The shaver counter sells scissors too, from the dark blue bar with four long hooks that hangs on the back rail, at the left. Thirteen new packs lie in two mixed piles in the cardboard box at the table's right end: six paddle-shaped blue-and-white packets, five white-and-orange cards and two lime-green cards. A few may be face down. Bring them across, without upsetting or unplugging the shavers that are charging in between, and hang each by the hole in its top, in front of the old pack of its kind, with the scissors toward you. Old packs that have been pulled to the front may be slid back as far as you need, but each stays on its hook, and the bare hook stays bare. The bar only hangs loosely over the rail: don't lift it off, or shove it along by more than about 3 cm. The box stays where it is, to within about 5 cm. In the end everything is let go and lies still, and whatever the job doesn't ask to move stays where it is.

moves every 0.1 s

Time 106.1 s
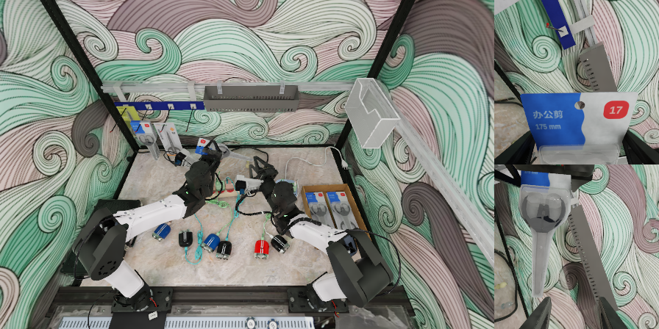C550 R508646377456487589532405503046 L466643392499501600541409501084

R530532491477504496500 L476482506503505512500
R532533489475505497500 L470488504502505516500
R531539489472505497500 L471496503500506520500
R527539491473504497500 L477501502500506518500
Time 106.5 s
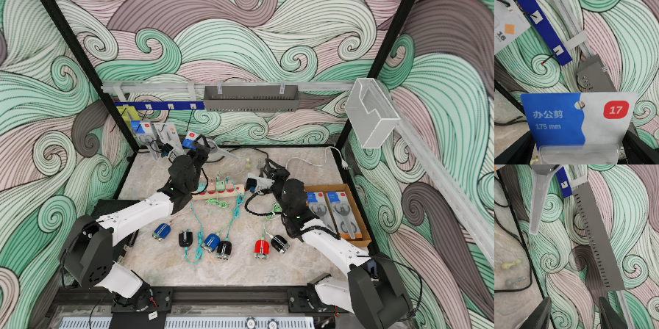C550 R519648375461502592533407516046 L454639395499499600555416500084

R530534490473506499500 L472498503500505519500
R531530489473507500500 L471496503501506521500
R527525489476506500500 L476497502501506519500
R529523487476507501500 L471496502501505519500
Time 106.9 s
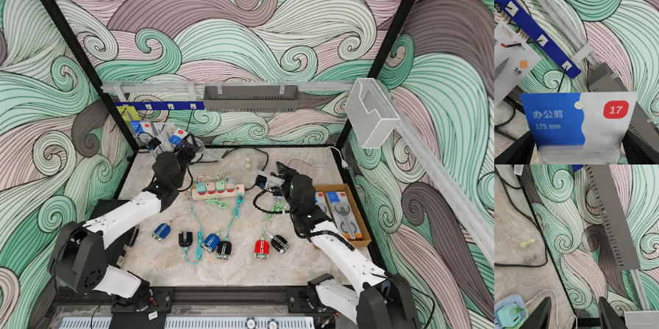C550 R528651373469519593536412530046 L443638397500500600569427500084

R530525486475508502500 L472496502501505521500
R527525487477507501500 L476498501501505518500
R528524485477508502500 L471497502501504520500
R528524483476509503500 L471496502501505521500
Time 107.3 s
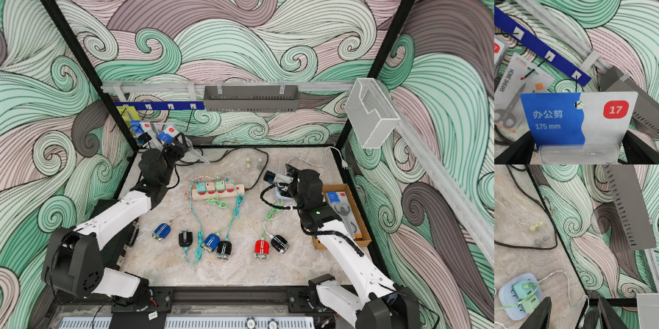C550 R537654372477534591541418541046 L432637399501501600581441500084

R525522484478508503500 L475496502501505519500
R527520482478509504500 L472495502501505519500
R528521481477510505500 L472493502502506521500
R525520482479509504500 L476492502502506518500
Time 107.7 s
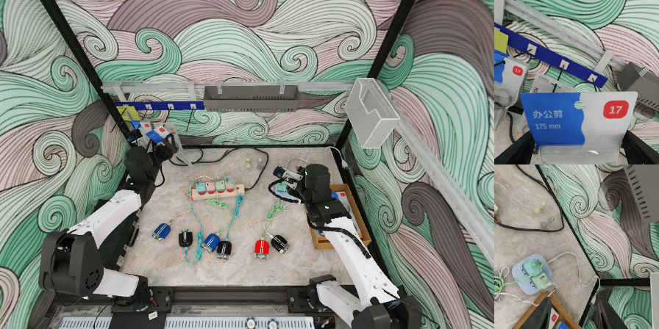C550 R546655370485547587549427547046 L419639400501505600591458502084

R526521482478510505500 L473494501503506520500
R527525481476512506500 L474496501504507522500
R522525483479510505500 L481494501505507518500
R521525481479510506500 L480504500505507518500
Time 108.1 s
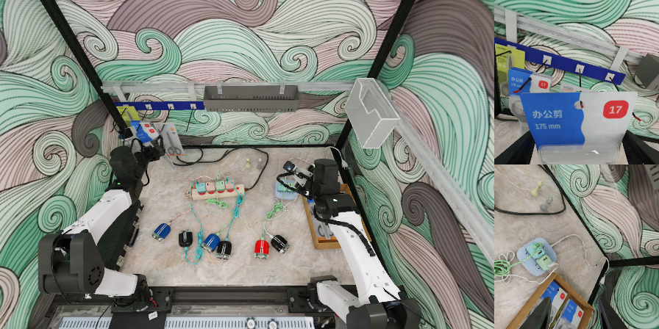C550 R554656368493558581559436550046 L408640401501506600597475500084

R522526480478511506500 L482513501504508518500
R521523482480510506500 L484517501504507517500
R521525482480511507500 L479523503503504515500
R520528480479511508500 L480526504504504513500
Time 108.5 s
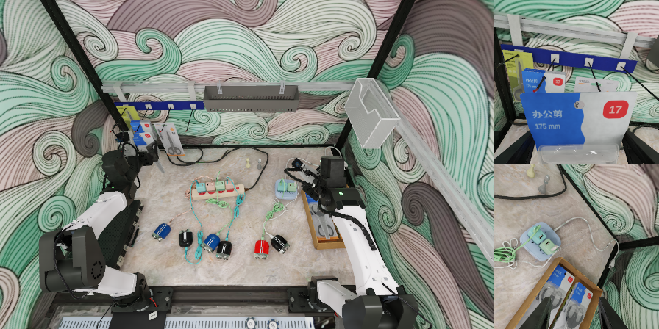C550 R562659366499568573568446550046 L401646401503507600599489498084

R518527481480510507500 L481522504505503511500
R520528480479512508500 L479519508505502509500
R522529478478514510500 L479514513506501507500
R526530477477517511500 L482506517506501505500
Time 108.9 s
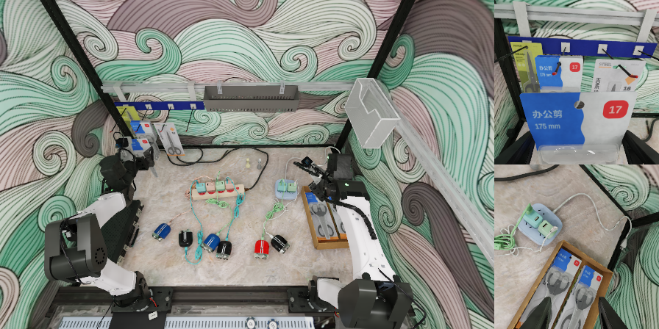C550 R570664364504578562578458547046 L393656403502509600600496499084

R526531476476518512500 L486501520506500503500
R524531475476518513500 L492489518508501502500
R523530474476519513500 L495482515509502502500
R522530473476519514500 L497483509508502502500
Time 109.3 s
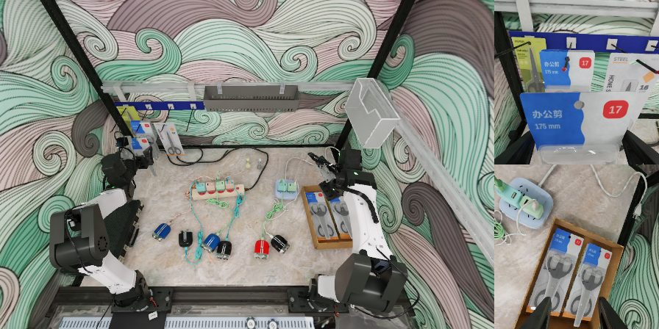C550 R581670362508588547590473535046 L390657408501509600600497499084

R521529473477519514500 L498487506507502502500
R511522475482513511500 L499490504506501502500
R508520476483512511500 L500491504506501501500
R506518477483511511500 L500491504506501501500
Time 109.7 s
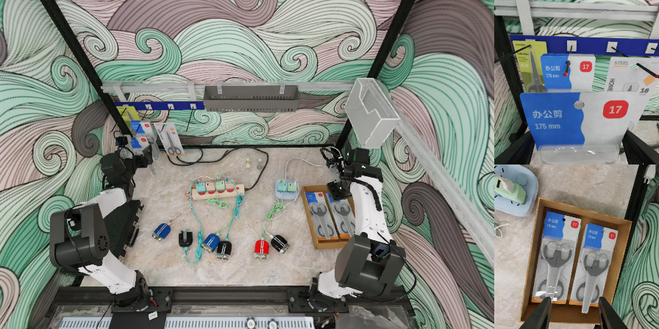C550 R587675359508593535596483524046 L390657408501508600600498499084

R508518479484512511500 L499491504505501501500
R504516479486509509500 L500492503505501501500
R500515478487507509500 L500492501504501501500
R499512480488506508500 L500493500503501501500
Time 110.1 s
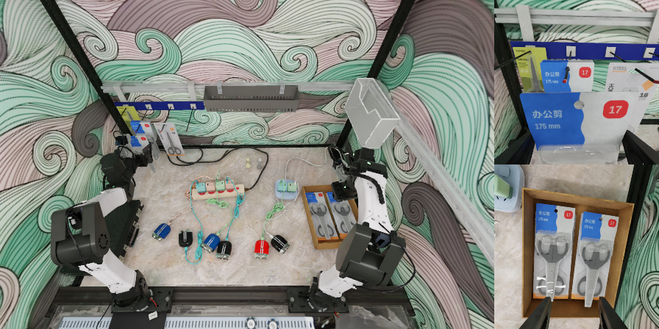C550 R592677358506596527598490514046 L390655409502504600600499498084

R500512481488506508500 L499497500
R500513481488506508500
R499512480488505509500
R499511481488505509500 L500502500
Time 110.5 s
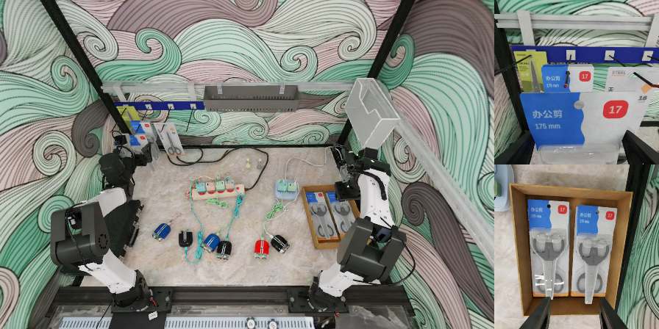C550 R595679357504597522599494508046 L389654409502503600600499498084

R498511481488505508500 L500502500
R494510482489503508500 L500502500
R492508482491502507500 L500502500
R491507482492501506500 L500502500
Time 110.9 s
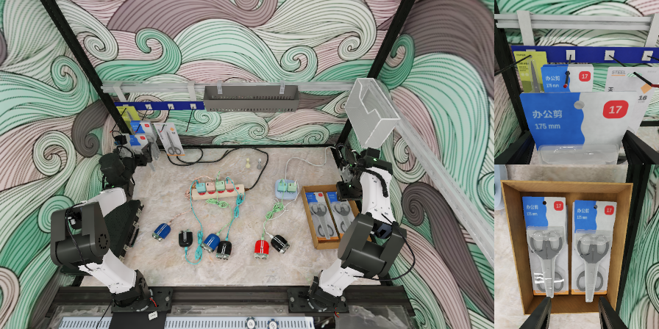C550 R596680357503598519600496505046 L389654409502503600600499498084

R491506483492501506500 L500502500
R491506483492501506500 L500502500
R491506483492500506500 L500502500
R492505485493500505500 L500502500
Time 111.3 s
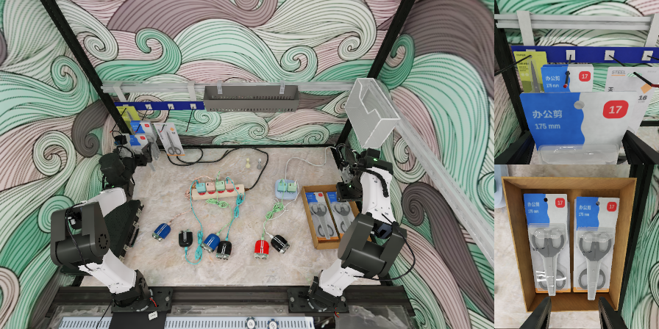C550 R595681355501599517600498505046 L389654409502503600600499498084

R494504488495500504500 L500502500
R496503492496500502500
R498503496
R499502498
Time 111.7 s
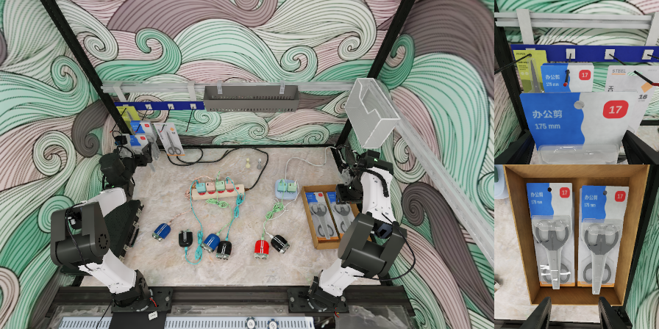C550 R594681353499599513600501504046 L389655409502503600600499498084

hold
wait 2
R502505500502500500500 L499500502
R505509499504500500500 L498500505
R511520497510500500500 L495501509
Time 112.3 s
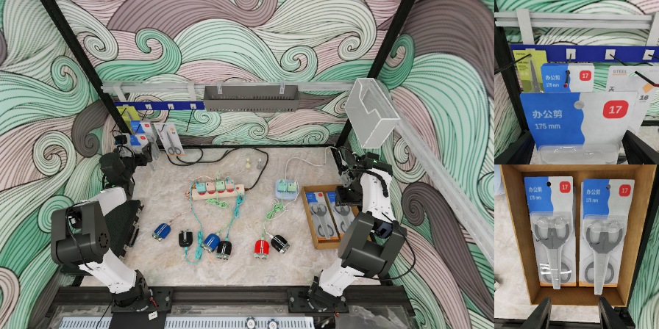C550 R594685351497599512600503503046 L389654410502503600600499498084

R517524497516501498500 L493501512
R522526500522500496500 L493502512500499500500
R524523506526499494500 L494501510
R522514513524497493500 L497501507
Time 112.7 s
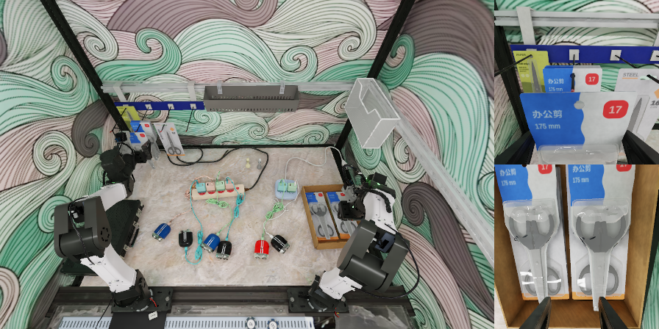C550 R598696345496598521600504499046 L387655413502503600600499498084

R520511516522496492500 L497501505
R518507518520496492500 L498500503
R516507514518496492500 L498501503
R515505512516497493500 L498501502
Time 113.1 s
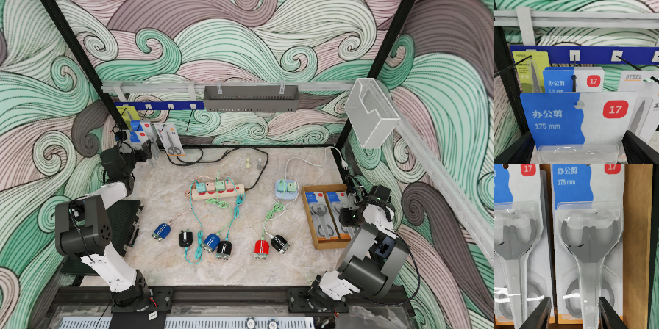C550 R602704346499594533600502500046 L387655415502503600600499498084

R512498512513497493500 L498501502
R510496512511497494500 L498501502
R508495510510497494500 L498501502
R506498507508498495500 L498501502
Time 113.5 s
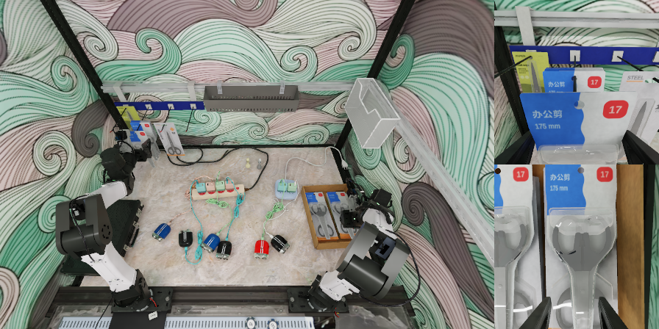C550 R604706347501592540600499501046 L387655416502503600600499498084

R505501505507498496500 L498501502
R506500506507498496500 L498501502
R506498506507498496500 L498501502
R505498506506498497500 L498501502
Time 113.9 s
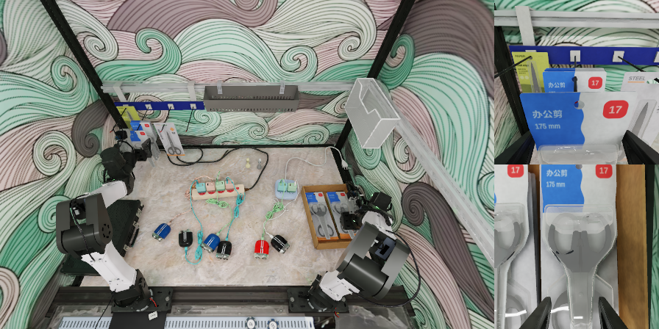C550 R605708347502591542600497501046 L387655416502503600600499498084

R504498506505498497500 L498501502
R503498505504499497500 L498501502
R502498504504499498500 L498501501
R502498503503499498500
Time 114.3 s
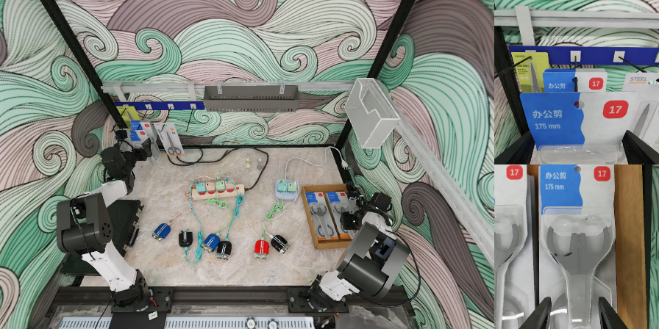C550 R606708347503590544600497501046 L386655417502503600600499498084

R502497504503499498500
R502497504503499498500
R502497503503499498500
R501497502
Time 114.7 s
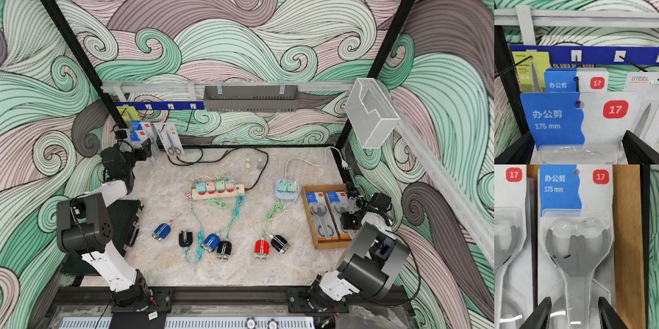C550 R606709348503589545600496501046 L386655417501503600600499499084

R501497502
R501497501
R501497501
R500498500
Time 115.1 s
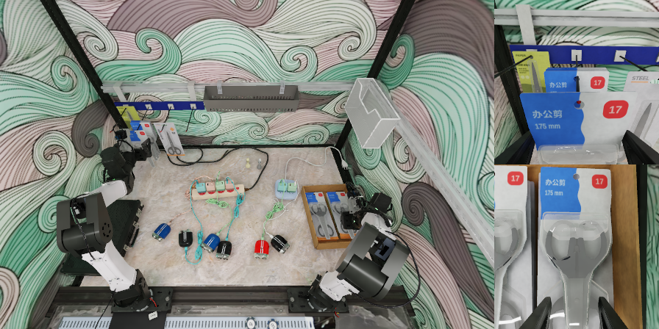C550 R606708349504589546600495502046 L386655417501503600600499499084

hold
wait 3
R500502500 L500500501
R501503500499500501500
R501505500498500502500 L501500503501500500500
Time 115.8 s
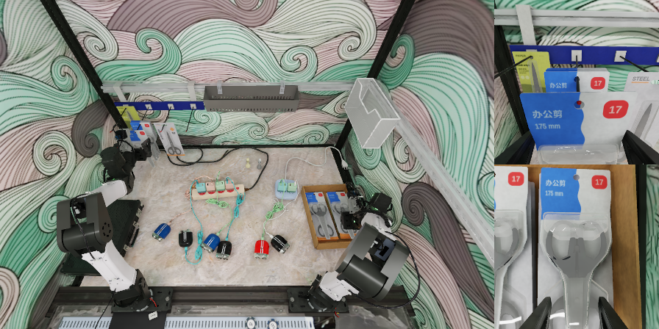C550 R606708348504589546600495502046 L386655417501503600600499499084

R502507500498500502500 L501500503
R502509501497500503500 L502500504
R502509501497500503500 L502498504
R502507502498500502500 L503498503
